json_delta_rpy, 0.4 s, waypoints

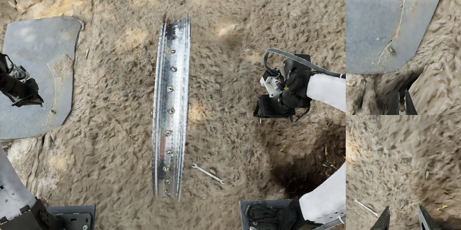R 321 -306 128, 6 19 -98, 7 -98 -18, 38. L 427 480 24, 1 -21 -98, 40 -90 20, 7. Camera 60 -1 870, 33 -2 -94, -3 -100 1

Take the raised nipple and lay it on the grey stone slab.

{"right": {"position": {"x": 1.6, "y": -38.0, "z": -69.3}, "rotation": {"roll": -9.6, "pitch": 4.5, "yaw": 2.3}, "grip": 0.43}, "left": {"position": {"x": 28.5, "y": 53.3, "z": -66.5}, "rotation": {"roll": 10.8, "pitch": -1.9, "yaw": 1.4}, "grip": 0.00}}
